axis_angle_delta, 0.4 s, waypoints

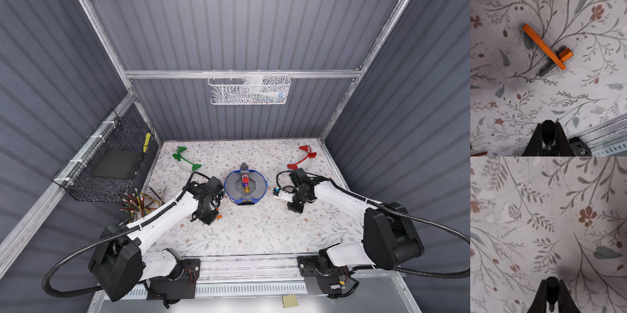R 237 -218 33, 4 13 -99, 88 -47 -3, 12. L 177 180 81, 0 1 -100, -59 -80 -1, 11. Camera -59 56 792, 64 -1 -77, -2 -100 -1

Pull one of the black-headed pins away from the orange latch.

right position: -0.4 0.1 0.9; rotation: 0.04 -0.02 1.00 23.2; gripper: 0.0
left position: -2.7 -1.7 2.0; rotation: 0.00 0.00 -1.00 22.0; gripper: 0.0
